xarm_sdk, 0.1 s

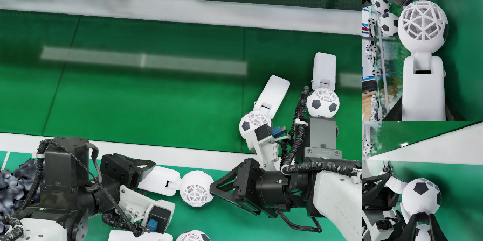R 239 -46 61, 16 77 -62, -3 -62 -78, 17. L 258 85 47, 59 -55 -59, -60 18 -78, 44. Camera -20 -5 709, 52 5 -85, 10 -100 0
right.set_servo_cartesian([239.1, -46.1, 60.7, -128.3, -4.3, -8.0])
right.set_gripper_position(156)
left.set_servo_cartesian([257.7, 84.6, 46.6, -127.1, -13.2, -123.5])
left.set_gripper_position(396)

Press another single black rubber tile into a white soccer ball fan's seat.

right.set_servo_cartesian([241.0, -45.1, 59.8, -128.6, -4.4, -8.3])
right.set_gripper_position(0)
left.set_servo_cartesian([257.6, 84.5, 46.7, -127.1, -13.2, -123.5])
left.set_gripper_position(0)
